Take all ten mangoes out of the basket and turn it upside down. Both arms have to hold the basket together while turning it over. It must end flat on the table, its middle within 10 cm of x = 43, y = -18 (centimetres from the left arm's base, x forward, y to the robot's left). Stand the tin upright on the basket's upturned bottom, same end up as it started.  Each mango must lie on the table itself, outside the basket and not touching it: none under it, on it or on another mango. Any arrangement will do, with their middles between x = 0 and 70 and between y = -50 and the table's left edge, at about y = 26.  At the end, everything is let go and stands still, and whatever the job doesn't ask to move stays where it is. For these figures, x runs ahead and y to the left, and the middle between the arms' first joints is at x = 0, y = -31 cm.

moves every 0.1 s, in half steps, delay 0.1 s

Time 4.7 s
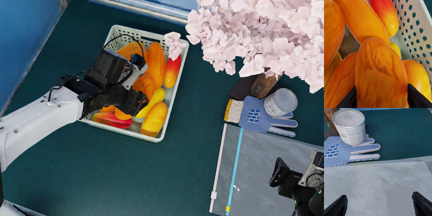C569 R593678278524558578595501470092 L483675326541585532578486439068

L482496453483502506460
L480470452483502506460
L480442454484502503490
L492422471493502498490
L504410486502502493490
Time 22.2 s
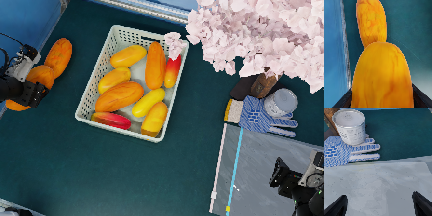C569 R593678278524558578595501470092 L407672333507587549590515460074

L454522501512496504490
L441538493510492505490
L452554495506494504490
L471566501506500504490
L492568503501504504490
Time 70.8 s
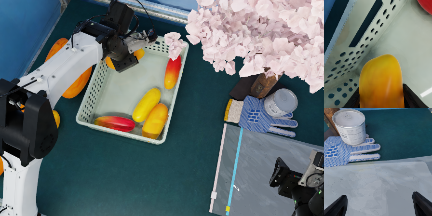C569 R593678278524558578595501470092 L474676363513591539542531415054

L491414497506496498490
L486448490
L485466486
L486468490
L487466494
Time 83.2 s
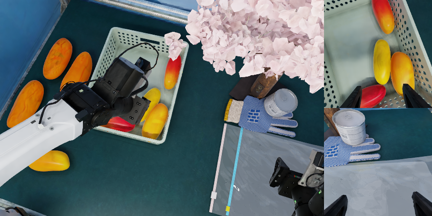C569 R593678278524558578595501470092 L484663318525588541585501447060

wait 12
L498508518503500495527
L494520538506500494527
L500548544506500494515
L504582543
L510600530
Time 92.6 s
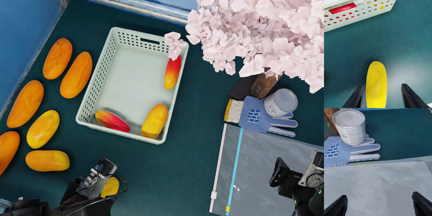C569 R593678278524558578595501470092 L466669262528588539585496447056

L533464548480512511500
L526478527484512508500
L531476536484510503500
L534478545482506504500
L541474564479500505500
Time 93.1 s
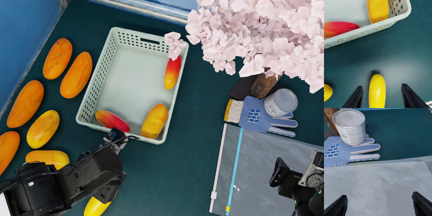C569 R593678278524558578595501470092 L472662273525592530585494447056

L534482544484502503500
L533490542482502502509
L530498547479500505509
L540498569477494506505
L532500551482496504500
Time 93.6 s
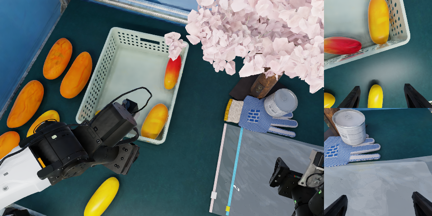C569 R593678278524558578595501470092 L479658286523595520587489451065

L528506545482498504505
L528506545480498504505
L535508560480496504500
L531514555482496504500
L522516539487498504500
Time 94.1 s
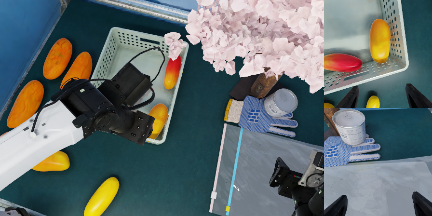C569 R593678278524558578595501470092 L486658299522597513589485456069

L517514530491498503500
L515512527492498503500
L514514523492498503500
L511514520495498504500
L510514518495500504500
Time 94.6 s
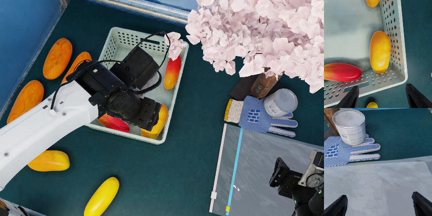C569 R593678278524558578595501470092 L489659305522597510590484458069

L510514516495500504500
L511514520
L510516518495498504500
L508514512495498504500
L504514507495500504500
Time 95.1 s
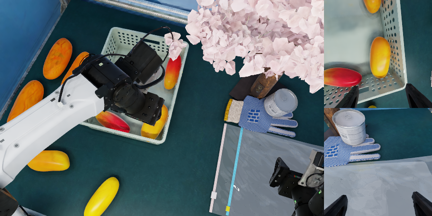C569 R593678278524558578595501470092 L491660308522597510590484459069

L501512504495500504500
L501512504495500504500
L503512503495500504500
L503512503
L503512501
L499508498
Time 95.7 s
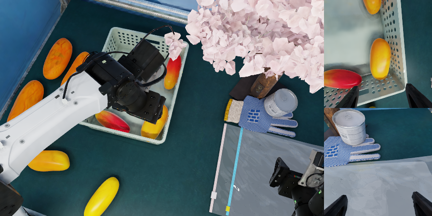C569 R593678278524558578595501470092 L491661309521597509590484459069

hold
hold
hold
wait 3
L509518501505502496500
L516538505508506493500
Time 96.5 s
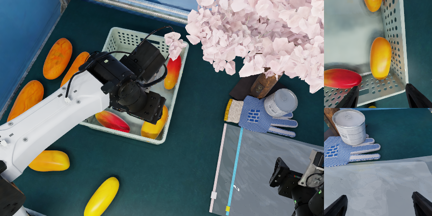C569 R593678278524558578595501470092 L491662309521598508590484459069

L519566500508506493500
L522580497506506494500
L525564498506504494500
L527560499506504494500
L528566497503502497500
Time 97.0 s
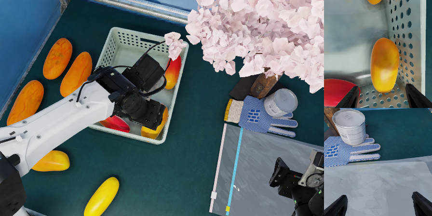C569 R593678278524558578595501470092 L492673309522597509589484458069

L523568492
L518566492
L514558491500500500500
L515554493
L510540492498500501500
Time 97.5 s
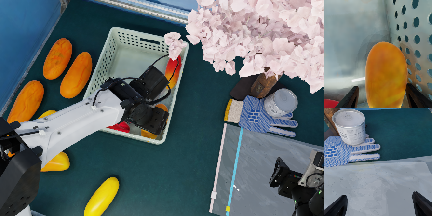C569 R593678278524558578595501470092 L494684309522597508588484456069

L504528488
L504516488
L504510488
L501512485499500503460
L500512481497500503460
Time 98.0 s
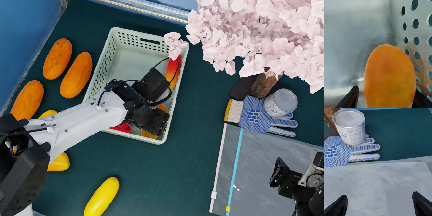C569 R593678278524558578595501470092 L494687309521597508589484456062

L490494478496500506460
L482476472492500507460
L478446472492500507460
L478418472492498507460
L486386477
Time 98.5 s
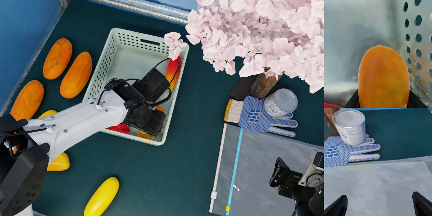C569 R593678278524558578595501470092 L493686307518598505589486457053

L492368482500500500490
L501380491503500497490
L505398496506500494490
L502438493
L498464488
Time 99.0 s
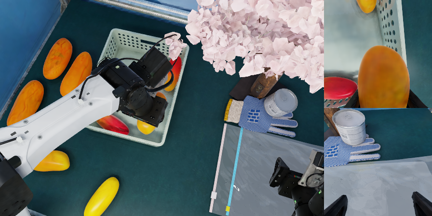C569 R593678278524558578595501470092 L495666308520598507589485456052

L495478485
L498478488
L501478491
L502476493
L502478493
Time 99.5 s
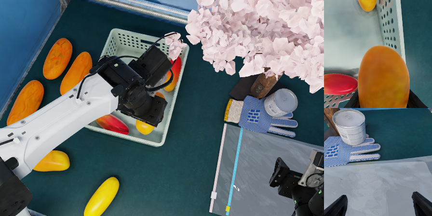C569 R593678278524558578595501470092 L494665308520598506589485456052

L501486496
L501496497
L499504498
L499506498
L499506498
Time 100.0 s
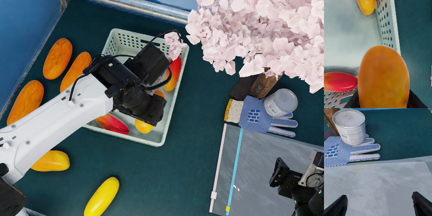C569 R593678278524558578595501470092 L494662307521597508589484456052

L499506498
L499506498
L499506498
L499506498
L499506498
L500504500
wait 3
L482490483500506500490
L463476464499512503490
L463474466500512500490
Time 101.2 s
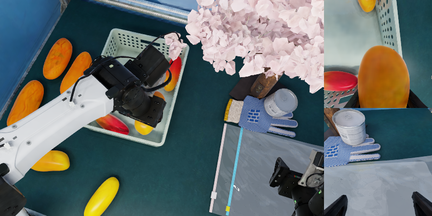C569 R593678278524558578595501470092 L492663306520598506589485456052

L457462460503518497490
L449468454503522497490
L434474442501526497490
L449478460501520497490
L447482461501520497490
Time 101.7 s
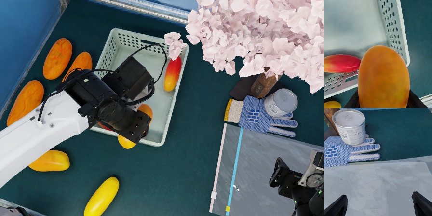C569 R593678278524558578595501470092 L483658295521598504584484447052

L444488458502522499490
L431494445500526500490
L444490458501522497490
L446490457501522497490
L442496454499524498490
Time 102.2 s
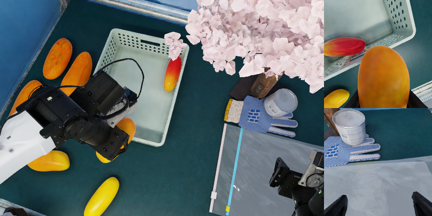C569 R593678278524558578595501470092 L472656287522598502577484438052

L432502443499526498490
L447498456499520498490
L447504456501522497490
L446514457503524497490
L440524453503524497490
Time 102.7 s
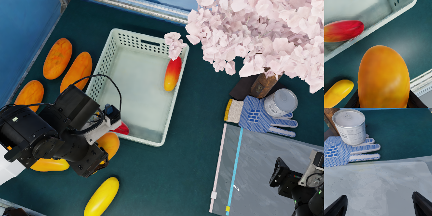C569 R593678278524558578595501470092 L461657277522597500570484430052

L449538460506518494490
L459554472508512493490
L468560481508508493490
L482566496508506493490
L493568504509506490490
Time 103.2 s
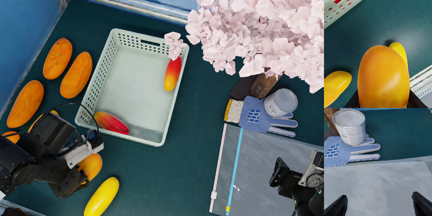C569 R593678278524558578595501470092 L450668268522597500565485426052

L496574506509506490490
L497576505508504493490
L501574508506502494490
L503562509504502494490
L502550506501502496490
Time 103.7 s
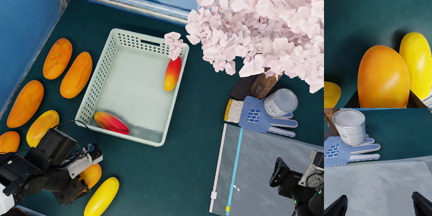C569 R593678278524558578595501470092 L446684265522598498564484425052

L504526505501502496490
L503512503499502498490
L499504498497502499516
L495504491494502502516
L489488485492502503515
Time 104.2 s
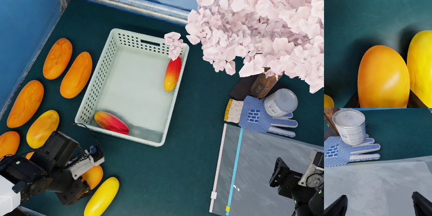C569 R593678278524558578595501470092 L446689265522597498564484425060

L484472478489504504500
L483442480491502503500
L488414489494502502500
L503390514499498498500
L515378531503496495500
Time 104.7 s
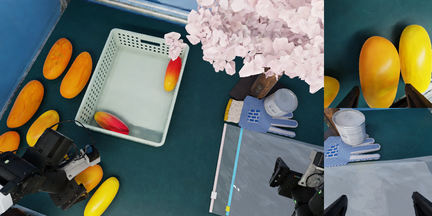C569 R593678278524558578595501470092 L445680264521598496565483426067

L531382555504492494500
L542394568504490494500
L544426569503486495500
L544452568503486495500
L543466566503484495500
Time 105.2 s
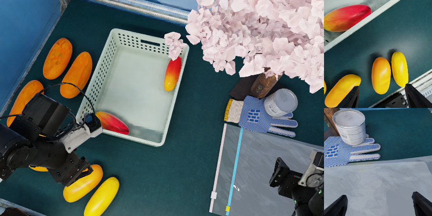C569 R593678278524558578595501470092 L453659278525597504568485428067

L535476554504488494500
L541476564510484492500
L543480572513482489500
L553480588515478489500
L545482578516482490500
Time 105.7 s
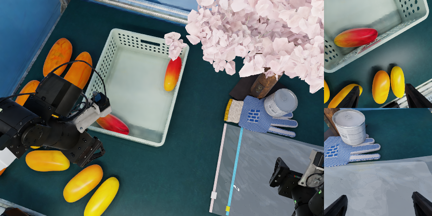C569 R593678278524558578595501470092 L460656288528596508573484434067

L546484580516482490506
L548484585516482492506
L553486596518480490500
L543488576516484492500
L541490577516484492500
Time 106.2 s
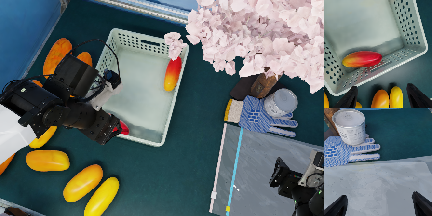C569 R593678278524558578595501470092 L468656301531594516579484441073

L544490582515484493500
L553490594516482492500
L556496597515482493500
L555498595515484493500
L553496594515486493500
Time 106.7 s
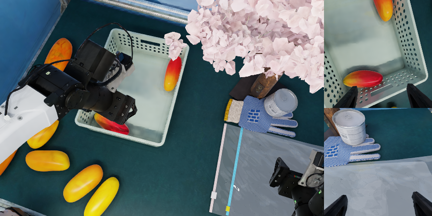C569 R593678278524558578595501470092 L477657313532592522583484447073

L553500596515486493500
L553500596513486496500
L553502594513486496500
L552504592513486496500
L545506584511486496500
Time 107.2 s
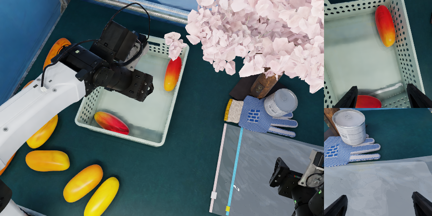C569 R593678278524558578595501470092 L487659329533590528587483453073

L540504575511488496500
L533502567509490497500
L523500549508492499500
L521500544508494499500
L517502537508494499500
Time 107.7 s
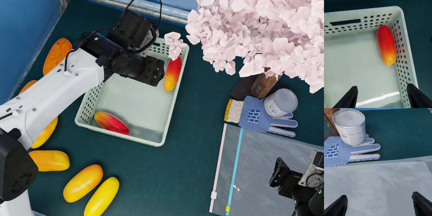C569 R593678278524558578595501470092 L493661340533589533589483457073

L518504536506496500500
L516504535506496500500
L516504535506496500500
L512504530506496500500
L514504529506498500500
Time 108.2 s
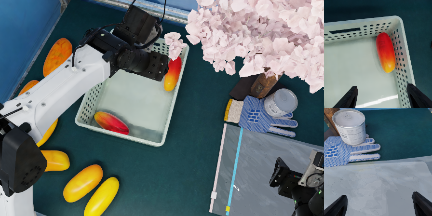C569 R593678278524558578595501470092 L496661343533588534589483458073

L511504528506498500500
L511504526506498500500
L507502521
L506500519
L506500519
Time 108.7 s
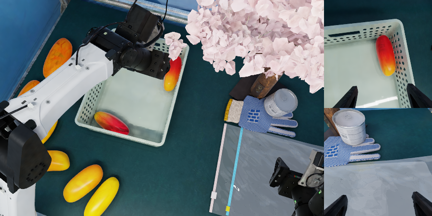C569 R593678278524558578595501470092 L497662345534588535589482458073

L506500519
L506500519
L505500515
L501500510
L500498506
L501498504
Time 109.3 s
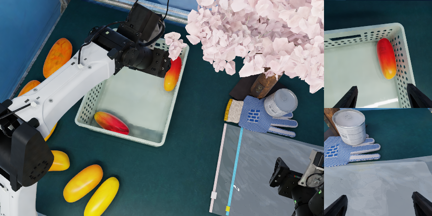C569 R593678278524558578595501470092 L498662347533587537589484459073

hold
hold
hold
hold
L512518511502496499500
L523534524503492497500
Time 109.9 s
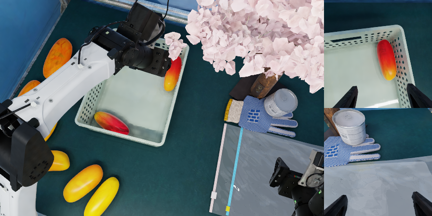C569 R593678278524558578595501470092 L498662347533586538590484459073

L531560530503492497500
L533576529501494497500
L525562523
L520556521
L519554519502500499500
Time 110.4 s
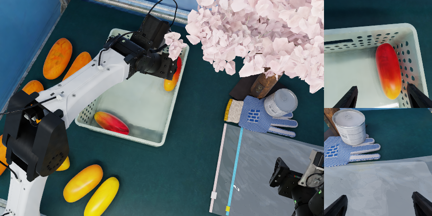C569 R593678278524558578595501470092 L503675351532587538591484461073

L516552518
L515554514
L513548513
L513540513
L510524509500500500500
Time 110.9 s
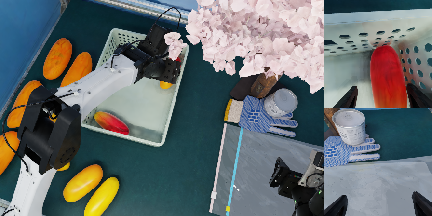C569 R593678278524558578595501470092 L505686354532587538591484461073

L506512506
L503500503
hold
L499500498498500501460
L499500496499500503460
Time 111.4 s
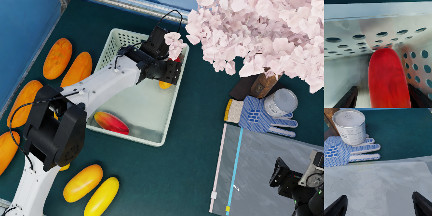C569 R593678278524558578595501470092 L506688355532587538591484461064

L489486487497500503460
L480472477494500506460
L473444471492500507460
L471414470492500507460
L477378476495500504490
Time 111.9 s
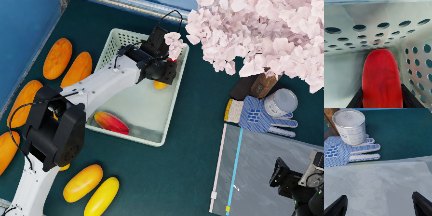C569 R593678278524558578595501470092 L505688353530589535591485462048

L485350486
L496348499507500496490
L497362505510500492490
L493408498505500496490
L489446491
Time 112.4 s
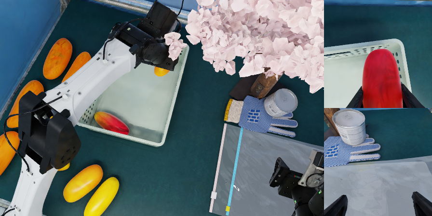C569 R593678278524558578595501470092 L506667354532587538591484461048

L485470488
L485480488
L489480491
L491478492
L494478494
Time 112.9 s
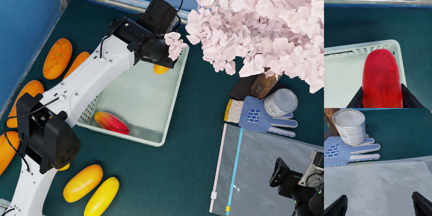C569 R593678278524558578595501470092 L506664353531588537591484461048

L494476496
L497478497
L499486498
hold
L500512500
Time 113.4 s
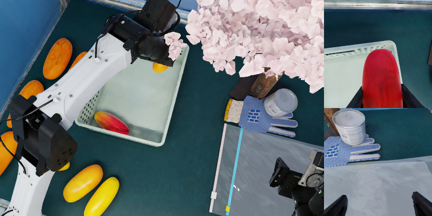C569 R593678278524558578595501470092 L505660353532587539591484461048

L500514500
L500512500
L500512500
L500512500
L501508502
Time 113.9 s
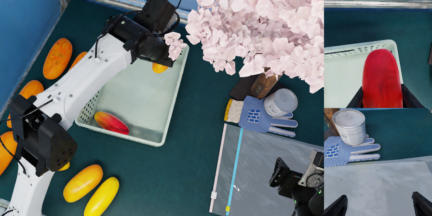C569 R593678278524558578595501470092 L505660352532587538591484461048

L501508502
L501508502
L501506502
L501506502
L501506502
L501506502
L501506502
L501506502
L487486498497500503490
L471468495492500507490
L449428500496500506490
L426398506501498502490
L403396513506494498490
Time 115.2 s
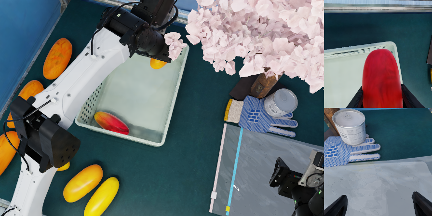C569 R593678278524558578595501470092 L502654354531587538591485461048

L391400520508490497490
L398412528511490494490
L412414534516492492490
L426418537520492491490
L453428524518496492490
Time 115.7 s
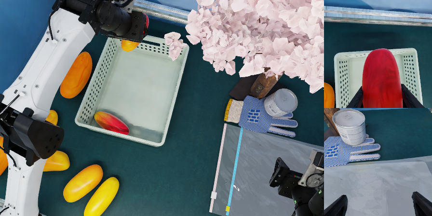C569 R593678278524558578595501470092 L483645362527586543594486469048

L455438528518496492490
L451446536518496492490
L437448546518494492490
L447446537518494492490
L449454542518494492490
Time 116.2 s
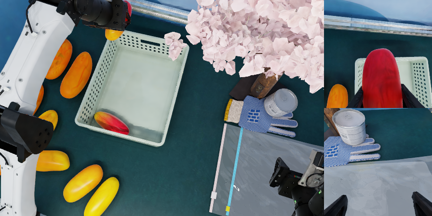C569 R593678278524558578595501470092 L471642370526583549596486474048

L453464549518494492490
L447470556520494491490
L455476549517494494490
L459498554515496495490
L467520558511496496490
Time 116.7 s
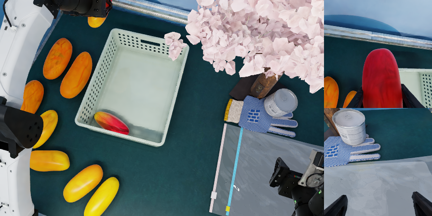C569 R593678278524558578595501470092 L460639378524578557597485480048

L465534566511496496490
L471524552509498497490
L473524551511498496490
L482520553515500495490
L484532560515502495490
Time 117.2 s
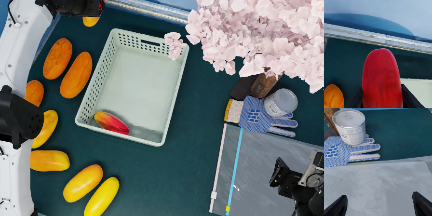C569 R593678278524558578595501470092 L453648387522577559597485483048

L488534546509502497490
L488552546508500497490
L491546547511500496490
L491544556515500495490
L488562546513500496490
